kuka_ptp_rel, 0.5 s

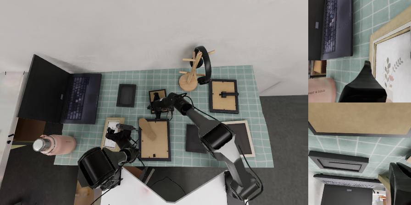R joints 38 133 -94 56 40 80, 352 118 68, 1 65 -76, -99 -10 -10, 0. L joints -51 106 -16 77 58 -108, 219 312 69, 52 63 -58, -5 -65 -76, 59. Camera 153 8 893, 27 10 -96, 4 -100 -9

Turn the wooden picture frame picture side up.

L: PTP_REL {A1 0.75, A2 4.44, A3 -3.48, A4 -2.68, A5 -1.09, A6 0.95}
L: GRIP(97.4)
